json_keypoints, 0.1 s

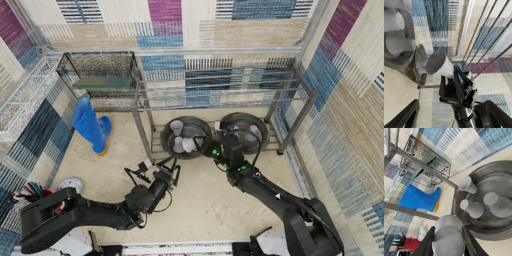R 362 -92 223, 74 62 -26, 23 -60 -76, 36. L 265 -3 213, 85 -53 8, -7 5 100, 86. Camera -111 -64 885, 63 0 -78, -2 -100 -1
{"right": {"points": [273.0, -166.1, 254.5, 355.8, -75.4, 244.3, 368.6, -109.1, 201.6]}, "left": {"points": [164.1, 60.6, 202.7, 261.9, -0.4, 265.5, 269.1, -5.2, 159.6]}}

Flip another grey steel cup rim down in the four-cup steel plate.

{"right": {"points": [305.6, -155.3, 256.4, 392.5, -73.8, 228.0, 405.8, -112.4, 200.5]}, "left": {"points": [164.1, 59.8, 201.3, 261.8, -1.1, 264.4, 269.1, -6.4, 158.4]}}
